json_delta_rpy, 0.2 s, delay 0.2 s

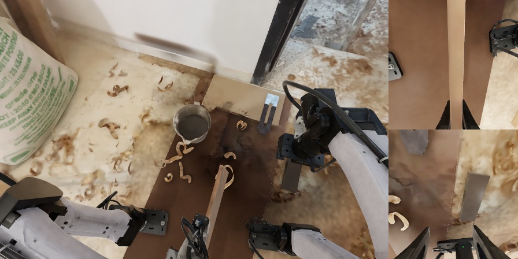R 226 -219 108, -2 1 -100, -15 -99 0, 57. L -53 18 135, 13 -23 -96, -19 -96 20, 11. Camera 72 6 683, 35 10 -93, 11 -99 -6

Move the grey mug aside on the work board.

{"right": {"position": {"x": 18.4, "y": 48.5, "z": 10.3}, "rotation": {"roll": 1.6, "pitch": -0.5, "yaw": 1.6}, "grip": 0.53}, "left": {"grip": 0.00}}
